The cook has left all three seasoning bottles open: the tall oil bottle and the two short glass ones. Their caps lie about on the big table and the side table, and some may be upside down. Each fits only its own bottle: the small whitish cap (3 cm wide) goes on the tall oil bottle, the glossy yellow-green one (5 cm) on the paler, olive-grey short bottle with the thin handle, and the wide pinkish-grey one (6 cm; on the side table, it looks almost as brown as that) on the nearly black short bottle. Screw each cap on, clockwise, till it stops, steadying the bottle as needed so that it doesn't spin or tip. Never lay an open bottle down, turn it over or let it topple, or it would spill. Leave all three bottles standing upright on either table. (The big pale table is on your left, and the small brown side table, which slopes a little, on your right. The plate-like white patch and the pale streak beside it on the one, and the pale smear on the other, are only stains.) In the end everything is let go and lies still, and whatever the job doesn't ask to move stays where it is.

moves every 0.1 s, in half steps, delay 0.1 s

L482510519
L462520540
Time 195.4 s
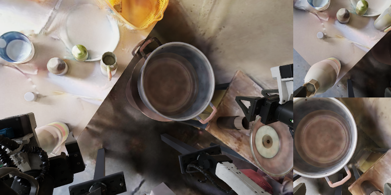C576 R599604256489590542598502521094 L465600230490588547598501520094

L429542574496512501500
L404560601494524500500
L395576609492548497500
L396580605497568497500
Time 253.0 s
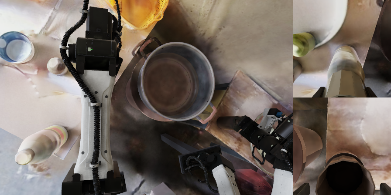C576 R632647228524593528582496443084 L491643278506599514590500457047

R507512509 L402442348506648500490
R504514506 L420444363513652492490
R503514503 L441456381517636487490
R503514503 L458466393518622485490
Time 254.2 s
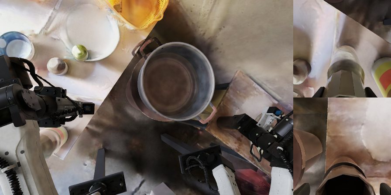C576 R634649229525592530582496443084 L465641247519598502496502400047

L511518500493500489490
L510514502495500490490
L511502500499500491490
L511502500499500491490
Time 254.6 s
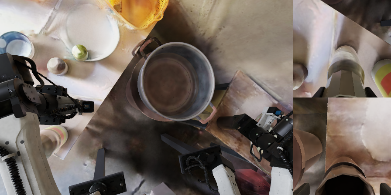C576 R634649229525592530582496443084 L465644247521598498496499400047

L511502498498500493490
L511502498498500493490
L510502495498500493490
L510502495500500494490
L510502497500500494490
L510502497498500493490
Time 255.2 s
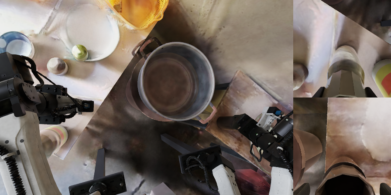C576 R634649229525592530582496443084 L465644248522598498496499400047

L508502495
L506502494
L505502493
L505502493
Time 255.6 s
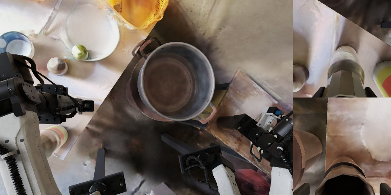C576 R634649229525592530582496443084 L465644248523597499496500400047

L504502495
L504502495
L502502494
L502502494
L502502494
L502502494
L502502494
R498500499500500500460 L502502494498500499536
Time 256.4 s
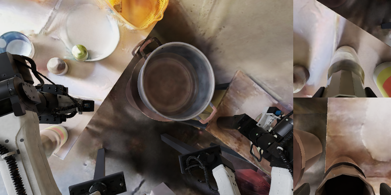C576 R634649229525592530582496443084 L466644248524597499496500400047

R498500499500500500460 L502502494498500499536
R498500499500500500460 L500502494498500499531
R498500499500500500460 L494500500
R498500499500500500460 L491500501
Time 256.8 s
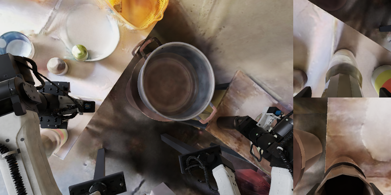C576 R634649229525592530582496443055 L467644247526596498496499400081

R498500499500500500460 L491500501
L491500501
L490492505504500506500
L489484507508500507500
R501474503 L487464508513500511500
R502446505 L484446509521498514500
R483400524502486501490 L481420510528498517500
R468358546507472498490 L479396511537496520500
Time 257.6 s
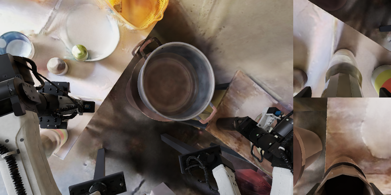C576 R633647228523594527583496444055 L467644247526596498496499400081

R446336574515454493490 L473384516529472519500
R429340579517446495490 L467384520518450515500
R411358574513440498490 L454406532507408509500
R407368570510440502490 L447434536499376502500
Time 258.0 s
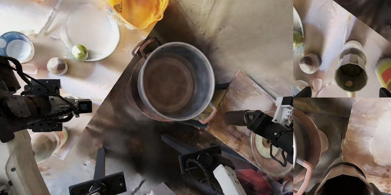C576 R624625238518592535593496464055 L463630250520597513508512401081

R393378568510438502490 L445476546488354491500
R379386565512438502490 L447502559483344488500
R361410554514438503490 L454520568484338486508
R350432546515440505490 L462524569486334486508
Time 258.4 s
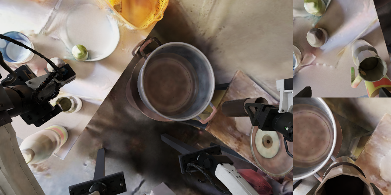C576 R606609248504591540600496498055 L457627257514598517565503424083

R342458532514442507490 L470526570487332489505
R338472531514444507490 L474526578490332492500
R335478532517446511490 L480530580493332495500
R333476539521446514490 L482534579495332496500
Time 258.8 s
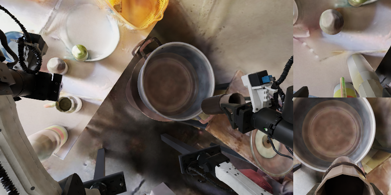C576 R581608250490593536594497534055 L454635265511599512599489492089

R328472546525446520490 L478536579494330498500
R318468549528444523490 L475538582497330501500
R311466551527442525490 L477540577501334504500
R306464549527440527490 L482544562501338504500
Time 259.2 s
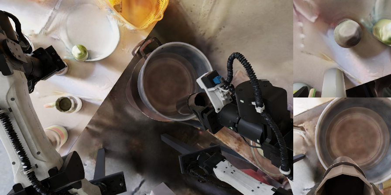C576 R558612251479593530580499560055 L453644273508599508575488565089

R304468548524448528490 L483532558505358508500
R305476546524456528490 L479524563513374511500
R309492546522472527490 L476516560516404514500
R312504549520484526490 L475512557516426514500
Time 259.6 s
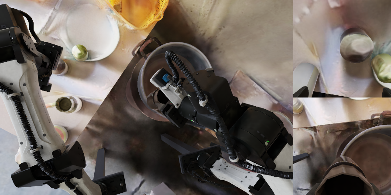C576 R532617254469592525562500578055 L453652277505600505521494598089

R323522555518494526490 L479506548514452514500
R330534564518500526490 L481504540512470513500
R346542568519504524490 L484494539514482516500
R355544571521506525490 L484486539515488516500
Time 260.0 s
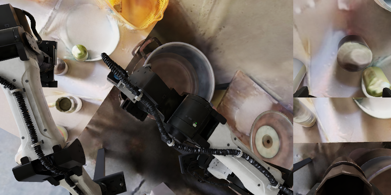C576 R510631257467592520556502583055 L452655278504600505499495600089

R374530567523506525490 L485486537515492516500
R386516563522506527490 L485486535514494516500
R411492553522506527490 L485486531512496513500
R426476546522506527490 L487486523509496510500
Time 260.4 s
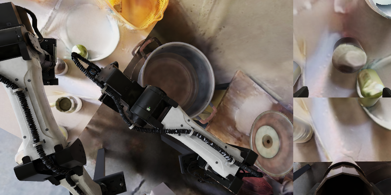C576 R497647261468592520556501583055 L452654281500600508496492600089

R441464540521504525490 L491494514506498506500
R448466537520504522490 L495504502
R452476532515504518490 L501508498
R455486531514504516490 L504508495
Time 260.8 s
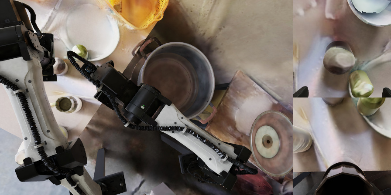C576 R494648263465591523557501582055 L450652284496599513495487599089

R455494531512504515490 L505506493
R455492531512504515490 L505502493
R455498531510502512490 L505502493
R456504527509502510490 L504500495
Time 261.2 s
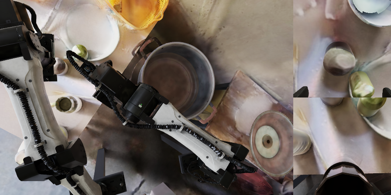C576 R493649264465591523557501582056 L450653284496599512495488599089

R461504526509502510490 L501498498
R467504522509502510490 L500494500
R470504519508502507490 L500494500
R470504519508502507490 L502494501
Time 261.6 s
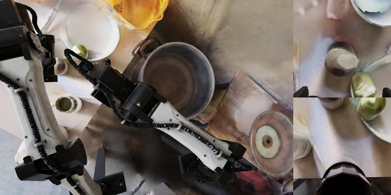C576 R491649265464590524557501582055 L450654283496599511495489599089

R470504519508502507490 L502494501
R470504519508502507490 L500494500
R473502516506502506490 L500494500
R481502510505502504490 L500494500
R492502504 L500494500
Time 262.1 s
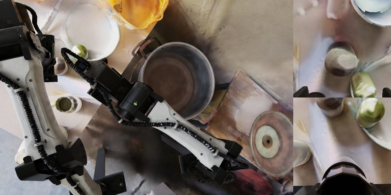C576 R488650267461588527557500582055 L450654283496599511495489599089

L502494501
L502494501
L500494500
L501496498
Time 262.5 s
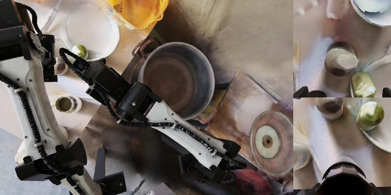C576 R487650268461588528558500582055 L450654283496599511495488599089

hold
hold
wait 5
R503502499498500499535 L504516499497500497500
R503502499498500499535 L506534500492500497500
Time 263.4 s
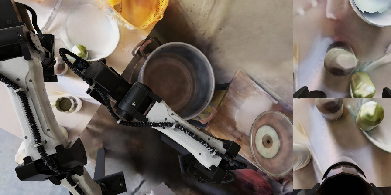C576 R487650268461588528558500582057 L450653283496599512495488599089

R503496499500500500529 L508558501489500496500
R501488498501500503500 L508582501485500495500
R506470496503500503500 L509602499481500493500
R509450493506500506500 L506618500477500492500
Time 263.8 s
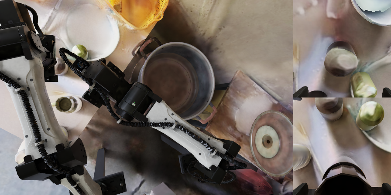C576 R487650268461588528558500581089 L451655283497599510495490599089

R515426488507500511500 L503606503481500493500
R520400486510500514500 L502586507487498495500
R515384488529502525500 L500550511
R512384491545504533500 L501528515
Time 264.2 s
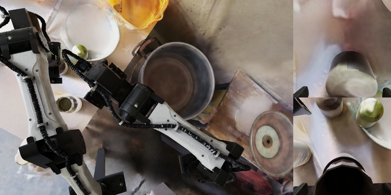C576 R489648266460587529558500581089 L451668281500600499495501600089

R510406491561510543500 L501522515
R496416499572514554500 L500524513
R490428505577520564500 L500524513
R484426514579526575500 L500524513
